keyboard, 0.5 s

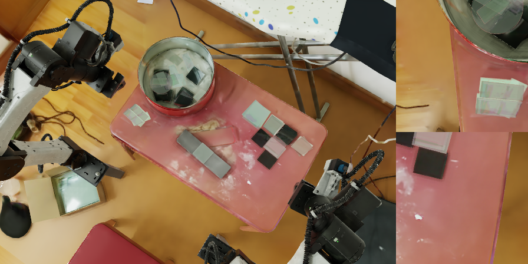R 272 763 19, 10 91 40, 89 9 -44, 50. L -248 774 336, 23 93 30, 79 0 -61, 94. Camera 1038, 0 98 22, 100 0 0

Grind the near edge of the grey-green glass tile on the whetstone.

R> a19 f20 w15 q6 j3 x1 L> d50 f26 s43 k1 e2 j1
